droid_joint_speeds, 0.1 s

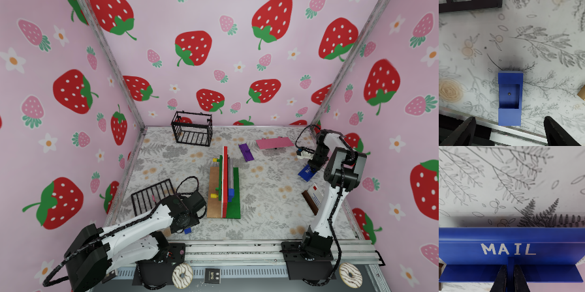R joints -20 132 106 -72 7 -60, 380 -462 34, -16 -8 -98, 65 -75 -5, 7. L joints -50 60 32 -60 -8 -70, 107 209 56, 11 5 -99, 34 -94 -1, 70. Camera -117 65 878, 62 -1 -78, -1 -100 0

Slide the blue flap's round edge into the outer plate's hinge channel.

[0.17, -0.29, -0.31, 0.17, -0.34, 0.00, 1.00, 0.00, 0.00, 0.00, 0.00, 0.00, 0.00, 0.24]
